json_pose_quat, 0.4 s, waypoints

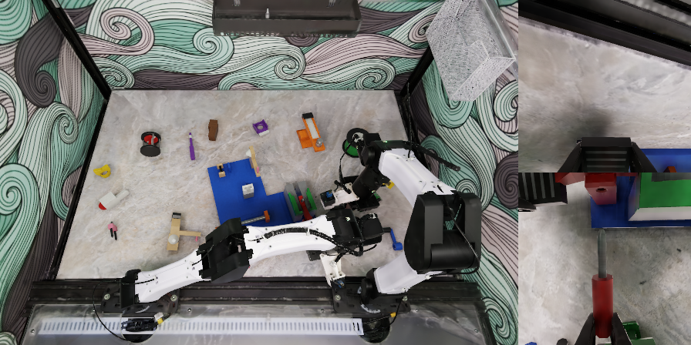R 237 -260 76, -16 19 -97, 96 27 -11, 14. L 132 -170 48, 16 5 -99, -27 96 1, 40. Camera -90 0 890, 48 -1 -88, 0 -100 1
{"right": {"position": [0.237, -0.260, 0.076], "rotation": [0.123, -0.602, -0.788, -0.027], "gripper": 0.014}, "left": {"position": [0.132, -0.170, 0.048], "rotation": [0.084, -0.137, 0.987, 0.016], "gripper": 0.040}}

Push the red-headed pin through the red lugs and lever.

{"right": {"position": [0.237, -0.261, 0.075], "rotation": [0.122, -0.603, -0.787, -0.030], "gripper": 0.000}, "left": {"position": [0.130, -0.170, 0.056], "rotation": [0.083, -0.134, 0.987, 0.009], "gripper": 0.000}}
